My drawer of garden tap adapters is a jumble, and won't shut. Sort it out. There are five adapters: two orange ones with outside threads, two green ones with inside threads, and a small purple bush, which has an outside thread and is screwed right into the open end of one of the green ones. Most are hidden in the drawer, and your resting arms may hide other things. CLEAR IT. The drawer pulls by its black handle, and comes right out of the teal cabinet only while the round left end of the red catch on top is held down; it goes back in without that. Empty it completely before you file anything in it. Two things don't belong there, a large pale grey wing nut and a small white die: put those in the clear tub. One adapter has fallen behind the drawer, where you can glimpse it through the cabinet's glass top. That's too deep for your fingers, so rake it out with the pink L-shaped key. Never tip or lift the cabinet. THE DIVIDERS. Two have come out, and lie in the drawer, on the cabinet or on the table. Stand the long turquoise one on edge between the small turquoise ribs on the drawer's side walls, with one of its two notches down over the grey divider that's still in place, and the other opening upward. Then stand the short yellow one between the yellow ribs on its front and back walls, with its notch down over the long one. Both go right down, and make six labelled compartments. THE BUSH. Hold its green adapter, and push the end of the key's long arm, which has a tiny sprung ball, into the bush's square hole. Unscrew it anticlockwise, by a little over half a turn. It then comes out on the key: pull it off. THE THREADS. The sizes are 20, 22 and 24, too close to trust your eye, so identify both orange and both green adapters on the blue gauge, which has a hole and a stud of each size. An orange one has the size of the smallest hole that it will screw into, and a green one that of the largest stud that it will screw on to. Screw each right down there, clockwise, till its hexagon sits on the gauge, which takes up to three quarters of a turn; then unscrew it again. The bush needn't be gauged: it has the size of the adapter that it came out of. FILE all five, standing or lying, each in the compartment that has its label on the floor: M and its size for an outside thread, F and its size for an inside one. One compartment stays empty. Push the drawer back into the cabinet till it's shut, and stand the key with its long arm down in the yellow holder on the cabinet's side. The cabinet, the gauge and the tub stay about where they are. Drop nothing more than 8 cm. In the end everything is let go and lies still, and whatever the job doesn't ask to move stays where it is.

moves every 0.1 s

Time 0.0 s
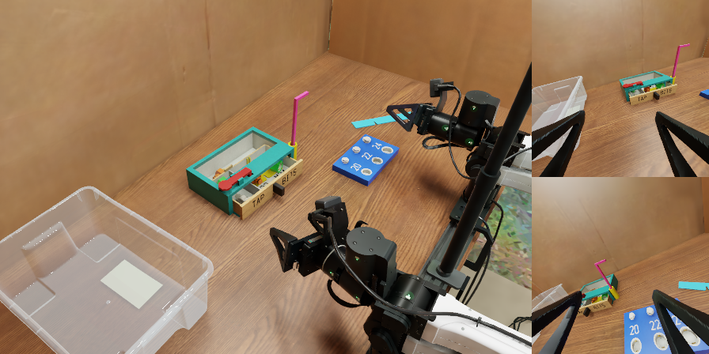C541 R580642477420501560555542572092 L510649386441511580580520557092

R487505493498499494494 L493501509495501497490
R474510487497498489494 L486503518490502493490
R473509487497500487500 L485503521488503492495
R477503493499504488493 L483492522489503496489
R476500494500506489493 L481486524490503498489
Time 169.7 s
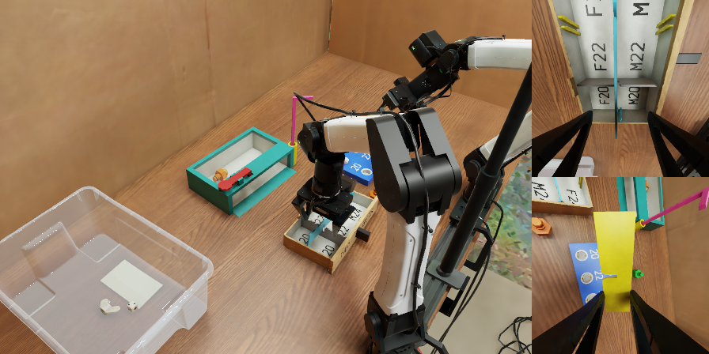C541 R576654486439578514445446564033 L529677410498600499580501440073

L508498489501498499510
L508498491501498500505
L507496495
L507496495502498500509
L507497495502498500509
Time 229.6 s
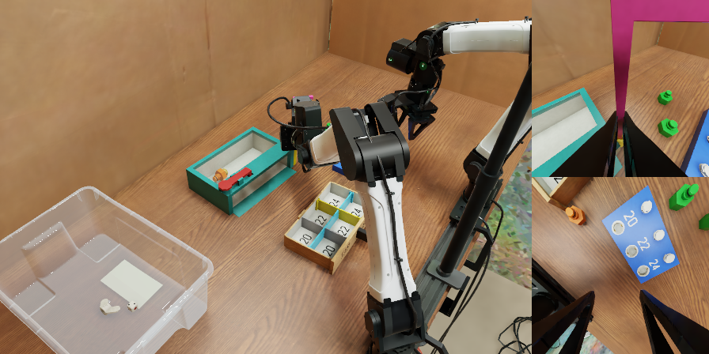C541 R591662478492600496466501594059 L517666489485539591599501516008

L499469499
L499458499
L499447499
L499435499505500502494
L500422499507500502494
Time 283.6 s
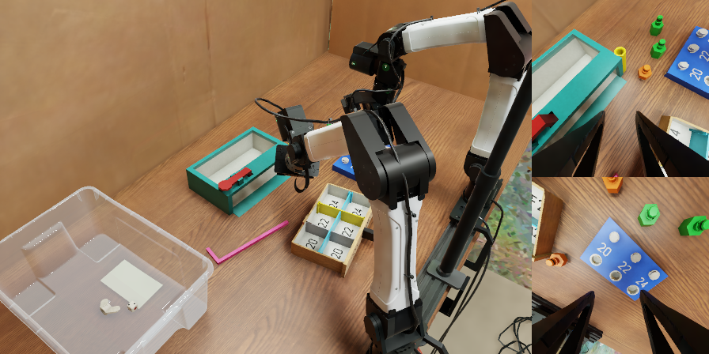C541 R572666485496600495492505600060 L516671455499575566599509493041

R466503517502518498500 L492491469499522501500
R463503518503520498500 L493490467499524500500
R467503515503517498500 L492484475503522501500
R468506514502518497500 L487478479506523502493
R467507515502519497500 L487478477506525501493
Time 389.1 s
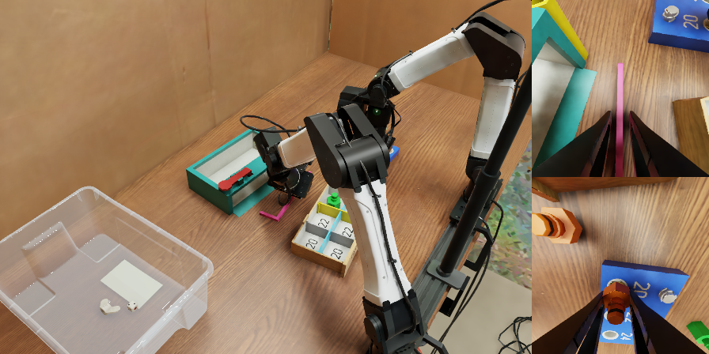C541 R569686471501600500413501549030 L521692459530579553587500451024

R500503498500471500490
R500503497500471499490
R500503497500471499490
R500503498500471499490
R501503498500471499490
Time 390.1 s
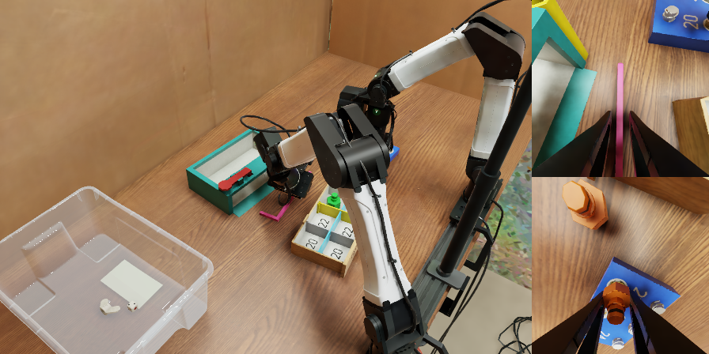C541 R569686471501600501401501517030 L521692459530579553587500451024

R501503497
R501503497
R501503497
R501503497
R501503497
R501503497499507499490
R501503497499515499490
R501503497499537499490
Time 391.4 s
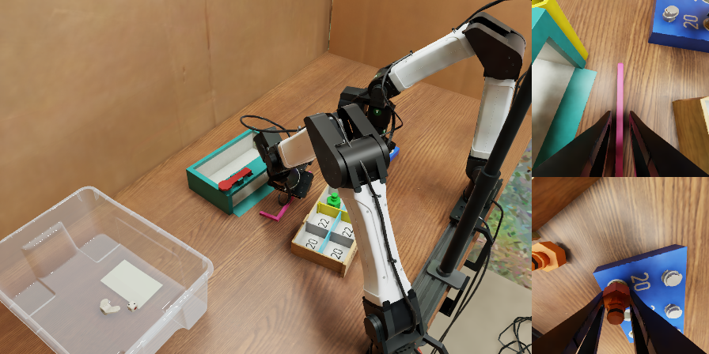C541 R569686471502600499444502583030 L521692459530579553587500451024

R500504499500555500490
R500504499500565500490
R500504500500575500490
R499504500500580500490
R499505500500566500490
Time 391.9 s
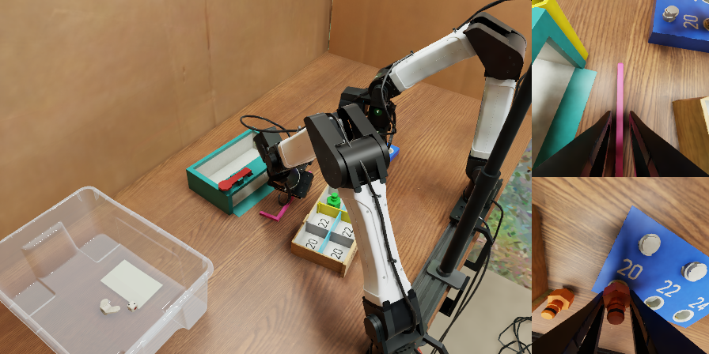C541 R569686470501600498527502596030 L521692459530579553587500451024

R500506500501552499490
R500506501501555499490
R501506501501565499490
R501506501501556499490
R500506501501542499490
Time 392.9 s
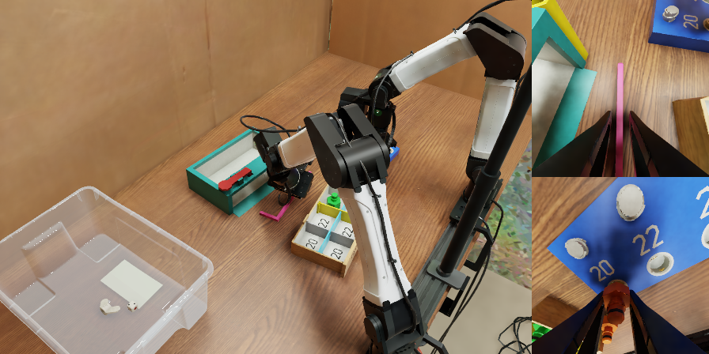C541 R569686470499600497597501525030 L521692459530579553587500451024

R501507502502527498490
R501507502502527498490
R501507502502526498490
R501507502501526498490
R502507502501526498490
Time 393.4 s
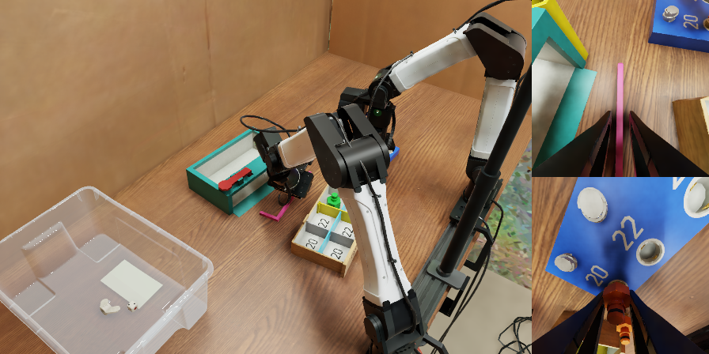C541 R569686470499600498600501496030 L521692459530579553587500451024

R502507502501527498490
R502507501501527498490
R502507502501527498490
R502507502501527498490
R502507502502527498490
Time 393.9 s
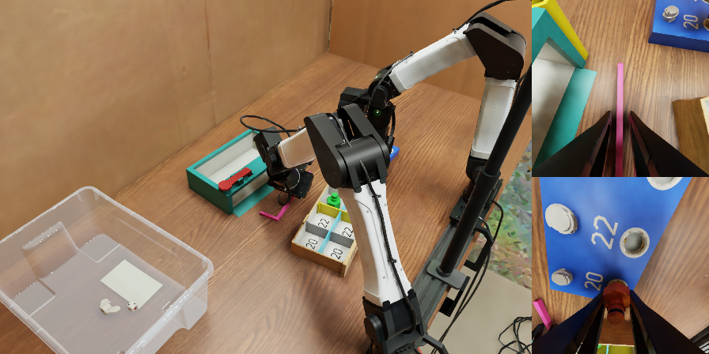C541 R569686470498600498592501462030 L521692459530579553587500451024

R502507502502527497490
R503508502501527497490
R503508502501527497490
R503508502501527497490
R503508502501527497490
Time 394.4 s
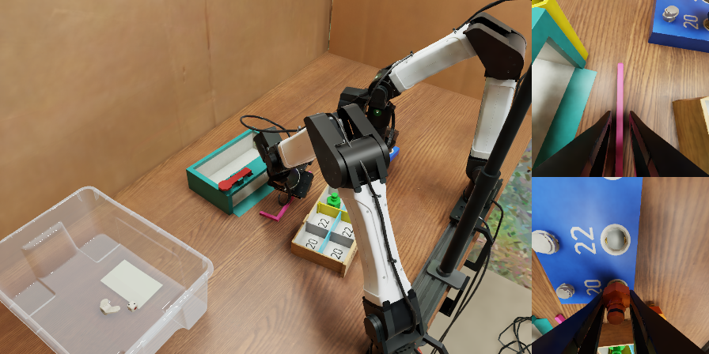C541 R569686470498600498575500434030 L521692459530579553587500451024

R503508502501525497490
R503508502501523497490
R503508502501516497490
R503508502501510497490
R504508501501505497490
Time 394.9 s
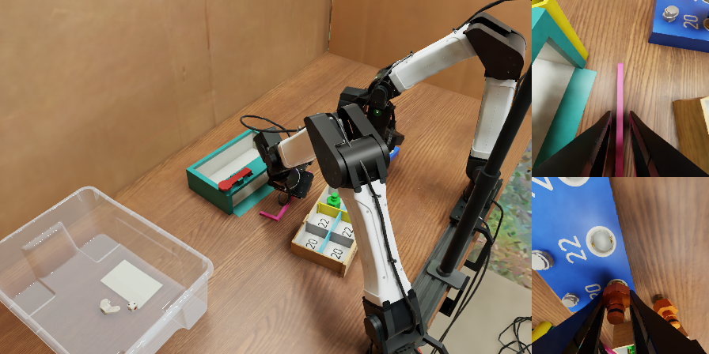C541 R569686470498600498560500420030 L521692459530579553587500451024

R504508502501503497490
R504508502501501497490
R504508501501501497490
R504508502501501497490
R504508502501500497490
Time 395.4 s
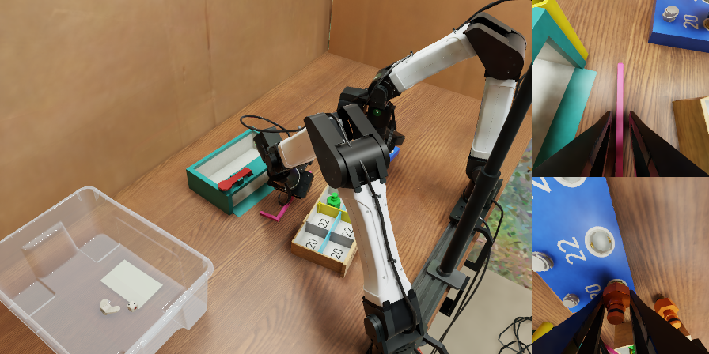C541 R569686470497600498558500418030 L521692459530579553587500451024

R500492503501500497490 L498475501499498500500
R496477505501500497490 L496450503498495500500
R500473513502496498490 L493437503498491500500
R501474521504491501490 L489428503500487502500
R506478523504488502490 L490434501500486502500
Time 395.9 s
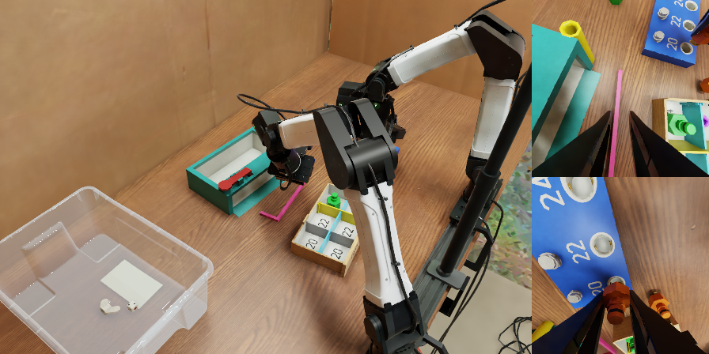C541 R571682471502600496560495420030 L520679456529583547591492458024

R515479529504482503490 L491447492497482501500
R520480534504477504490 L492457485494480500500
R520489531504476504490 L491463477493477500500
R519499523504477502490 L489466474495475501500
R513501512503483501490 L487470467496474501500
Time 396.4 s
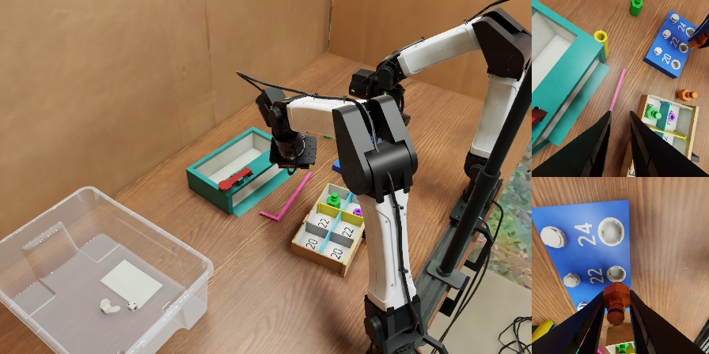C541 R578681480500600496573497432030 L519667450521587545597488479024

R507497508503488500490 L488480457494473500500
R502494506504493501490 L485488452493472500500
R501494506504496501490 L483492450494472501500
R501494506504497501490 L487494463496479501500
R502493506504497501490 L487493463496480501500
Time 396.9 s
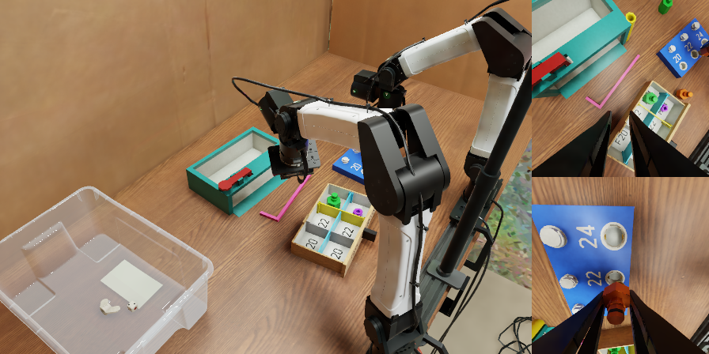C541 R579682481501600497579498439030 L515660434507589544598486512024

R502494505503498501490 L487494458495478501500
R501496504 L490496464496482501500
R501498502 L488493463497481502500
L488494458496479501500
L490497463496482501500
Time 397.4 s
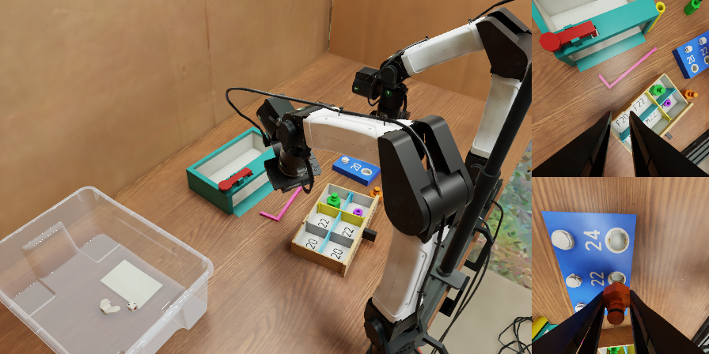C541 R579680482500600499580499440030 L512658422500591541594486532024

L489495463496481502500
L489496458495479502500
L490498463496482502500
L489495462497481502500
L489496458495479501500
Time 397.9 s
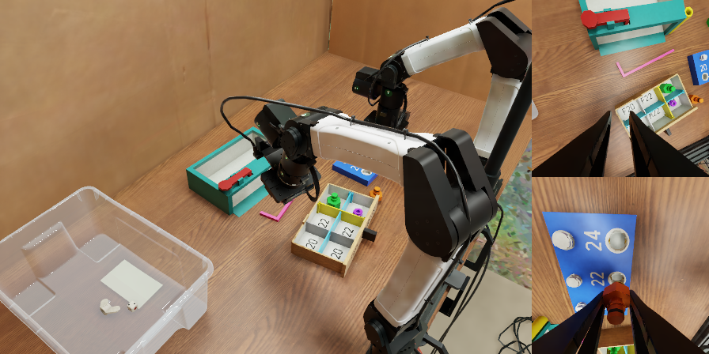C541 R579680482500600499580500440030 L508655409491593536583487554024

L491499464495482501500
L489497463496481503500
L490498457495479502500
L492499462496483502500
L490497462496482502500
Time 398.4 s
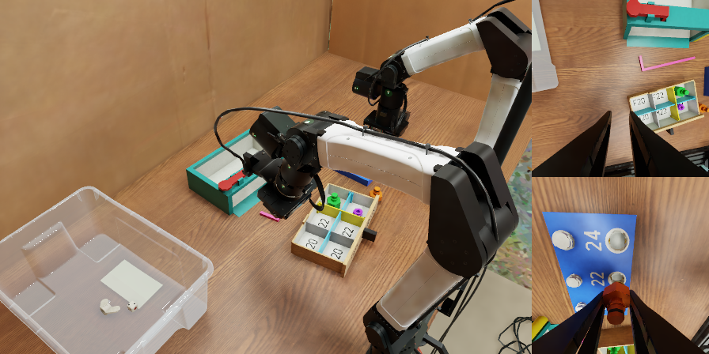C541 R579680482500600499580500440030 L505653396484594530569489572024

L491498457495480501500
L492500464495483501500
L492498463495482502500
L492499457494480502500
L492499463495483502500
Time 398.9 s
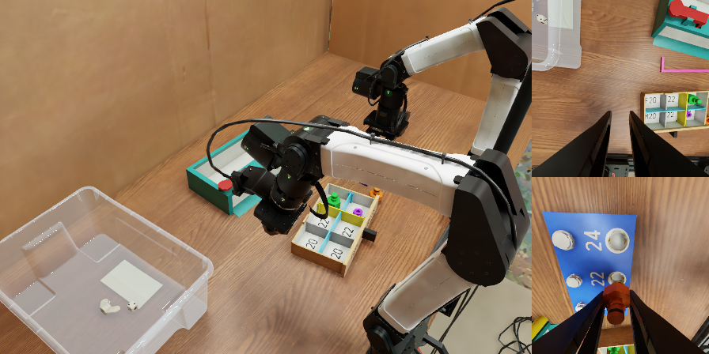C541 R579680482500600499580500440030 L501651383479596521550492586024

L493498464496483503500
L494500465495484501500
L494499464495484501500
L496500473496488502500
L496498477496490503500
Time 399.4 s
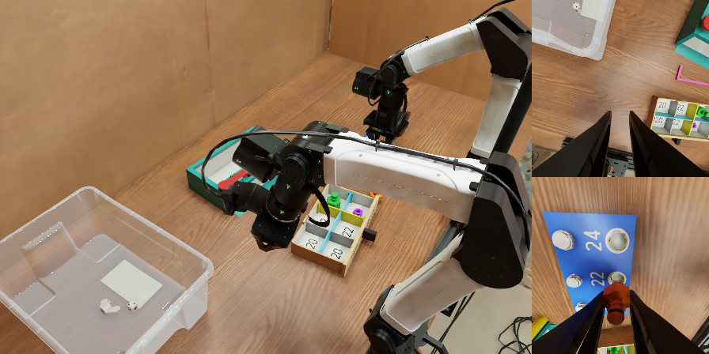C541 R579680482500600499580500440030 L499650374477596514535495594024

L498498478496491502500
L497498477496490502500
L497497480497491503500
L497496482497492503500
L497496483497493503500
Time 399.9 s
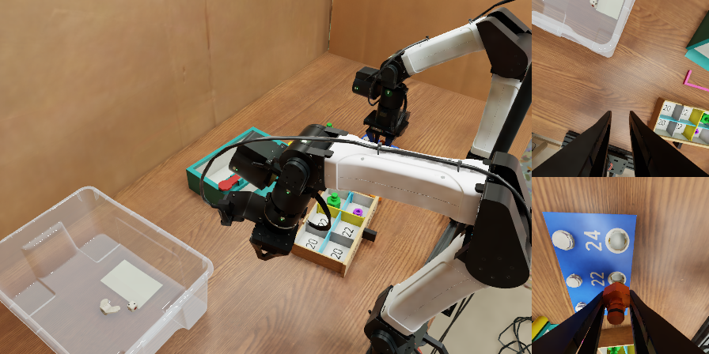C541 R579680482500600499580500440030 L498649368477597510525496597024

L497496483497493503500
L497495484497494503500
L497495486497495503500
L497495489498496504500
L497494491498497504500
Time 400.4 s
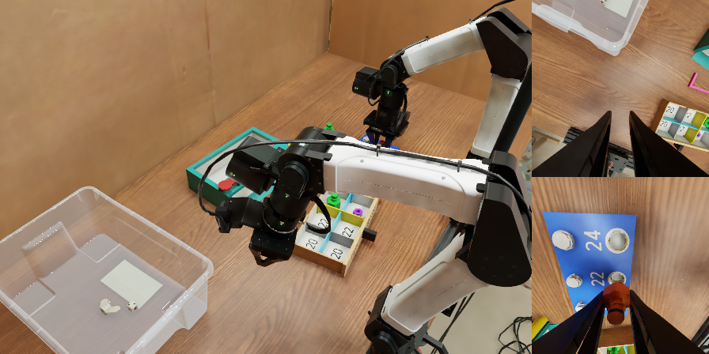C541 R579680482500600499580500440030 L498650366477597507521498598024

L498495492498497504500
L498495492498498504500
L498495493498498504500
L498495493498498504500
L498496494499498503500
L499498496
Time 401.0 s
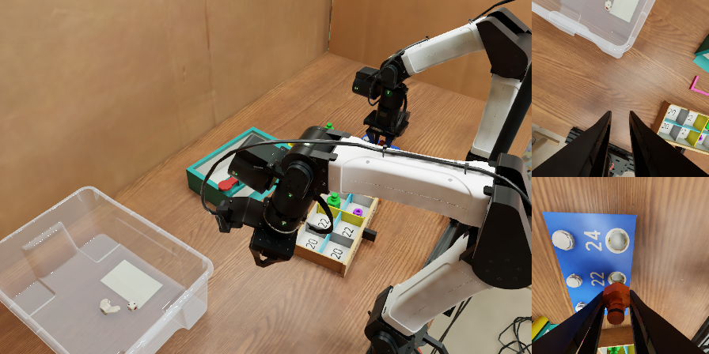C541 R579680482500600499580500440030 L497648364474596506520499598024

L500500498
hold
hold
R500500500500479500490
R500500500500459500490
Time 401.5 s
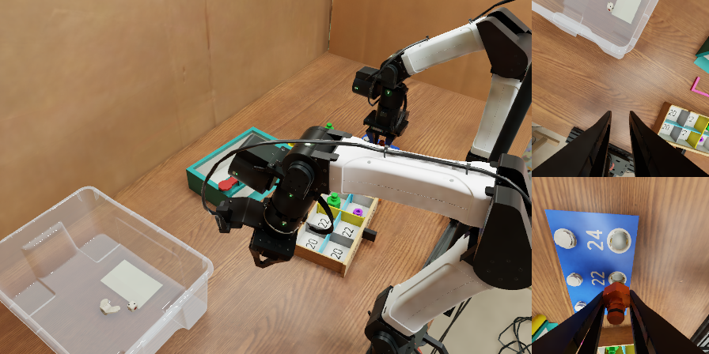C541 R579680482500600499581500442030 L497648364473596505519500598024

R500500500500441500490
R500501499500433500490
R500501499500428500490
R501501499500426499490
R501501499500425499490
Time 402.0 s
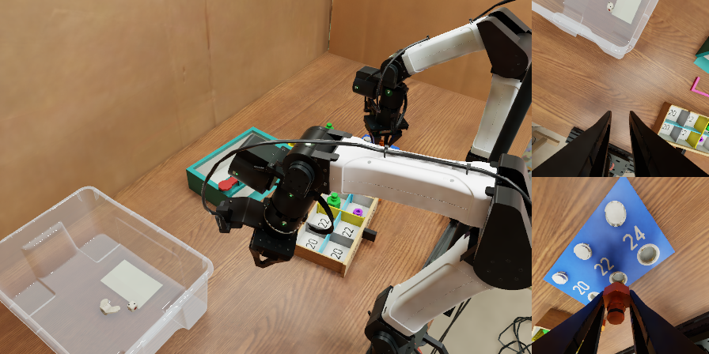C541 R579680483500600499597500523030 L497648364473596505519500598024

R501501499500425499490
R502501499500424499490
R502501499500424499490
R502501499500424499490
R502501499500424499490
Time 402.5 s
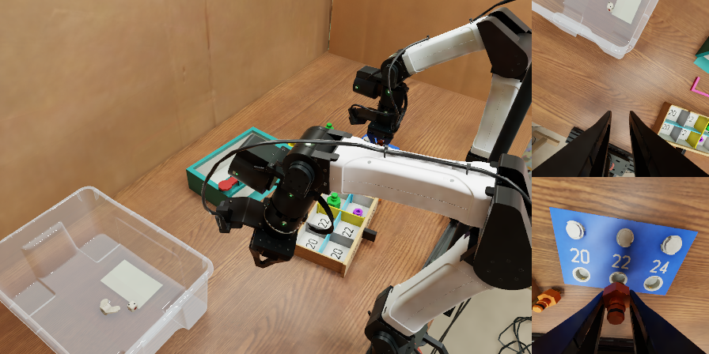C541 R578680483500600499551501586030 L497648364473596505519500598024

R502501499500424499490
R502501499500424499490
R501501499500445499490
R501501499500466499490
R501501500500482499490
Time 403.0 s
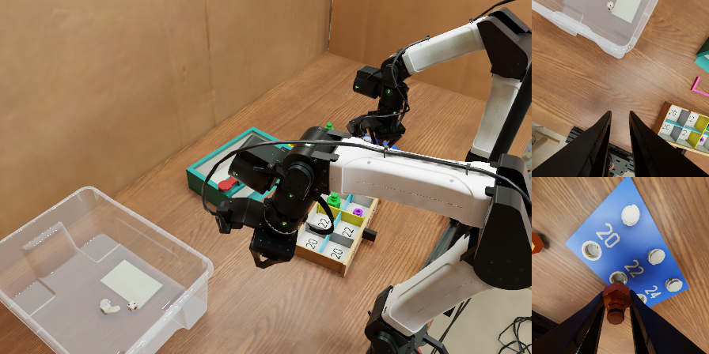C541 R578680482501600499476501597030 L497648364473596505519500598024

R501501500500490499490
R501501500500494499490
R501501500500496499490
hold
hold
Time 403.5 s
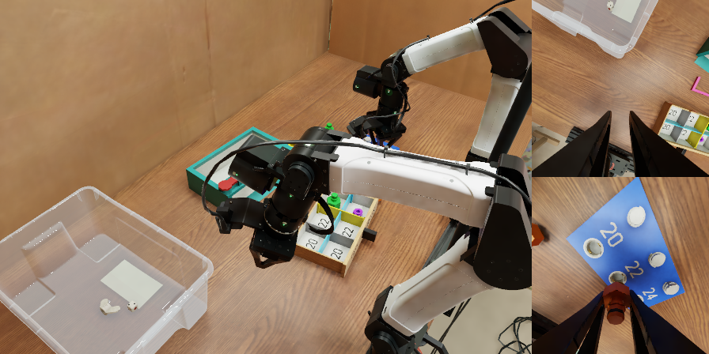C541 R578680483501600499469501595030 L497648364473596505519500598024

hold
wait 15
R501504500
R502507500
R503509499
R504511498
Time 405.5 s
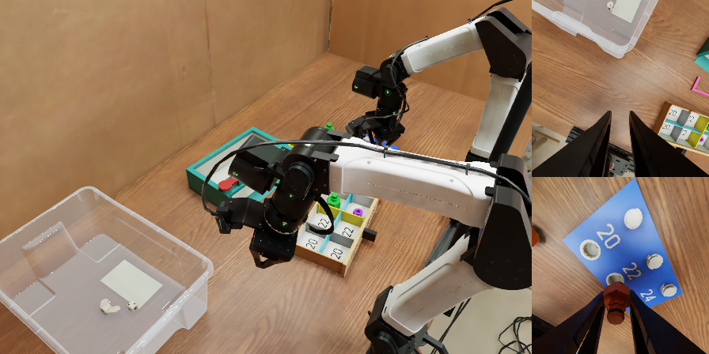C541 R577681484500600500469500595030 L497648364473596505519500598024

R507513497
R509515495
R510513494498500498490
R510510494498500498490
R509508495498501498490
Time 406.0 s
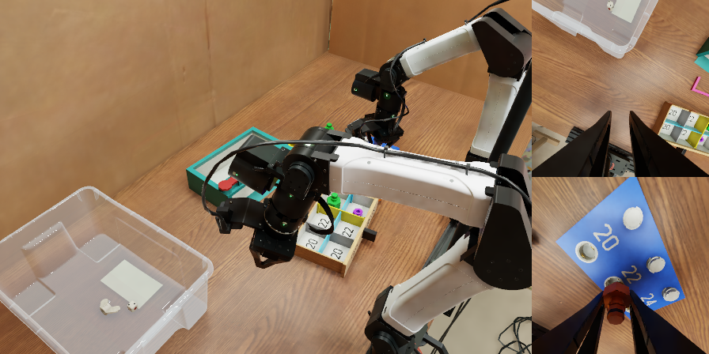C541 R577683484500600501469499595030 L497648364473596505519500598024

R509508495498501498490
R509507495
R507506496
R503503498
hold
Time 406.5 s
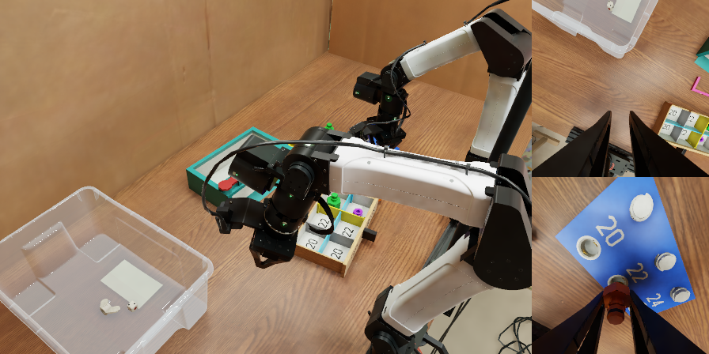C541 R579684483501600499469501595030 L497648364473596505519500598024

hold
hold
R499502499500492500490
R497502499500485500490
R498503499499479500490
R498503499500476500490
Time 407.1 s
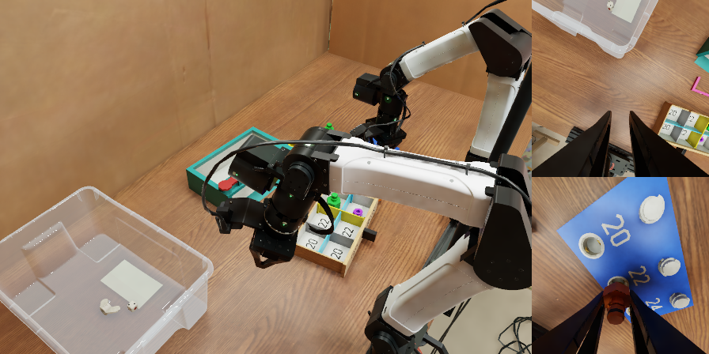C541 R579685483502600499459502591030 L497648364473596505519500598024

R498502499500474500490
R498502498500473500490
R499503498500472500490
R499503498500472500490
R499503498499472500490
